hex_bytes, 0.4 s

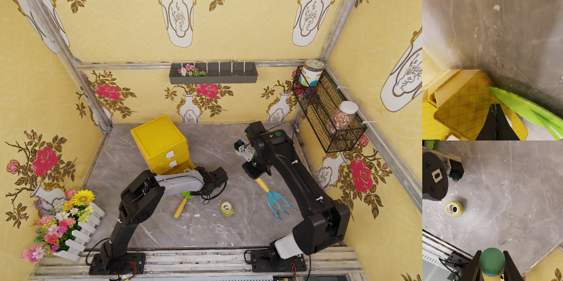R 153 670 399, -6 99 16, 79 -5 61, 24. L -104 848 463, -40 72 57, -8 59 -80, 0. Camera 885, -1 76 65, 100 2 0

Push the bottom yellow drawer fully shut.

8008008007FF8027F9DC87526CF976804802809FFF
